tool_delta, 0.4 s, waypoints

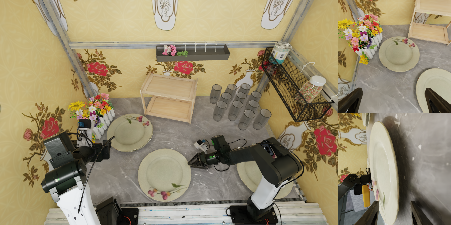R 108 853 354, -90 44 -9, 42 89 15, 46. L -281 567 323, 2 61 79, 100 -1 -2, 89. Camera 887, -1 77 64, 100 1 0

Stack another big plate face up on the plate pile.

R504486534501502500499 L500500500500500500501
